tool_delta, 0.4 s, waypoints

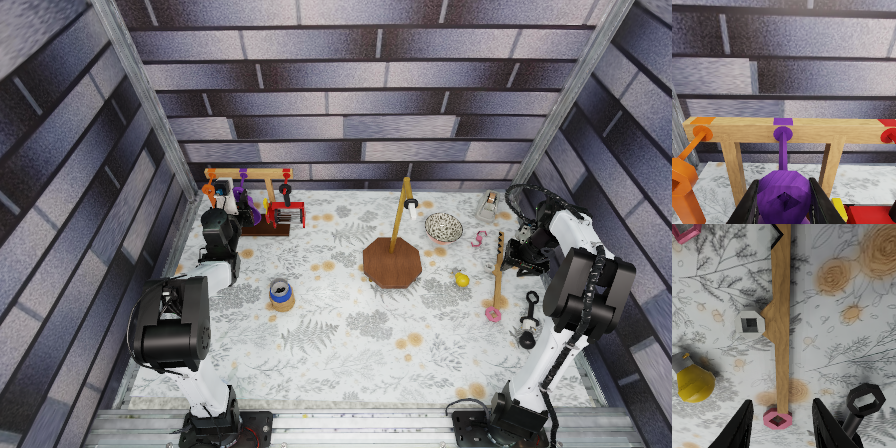R 486 815 492, -12 99 5, 93 13 -34, 44. L -265 661 638, 0 1 100, 100 -1 0, 34. Camera 893, 0 78 63, 100 0 0

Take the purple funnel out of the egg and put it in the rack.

R500500500500500500501 L499500502499499500466
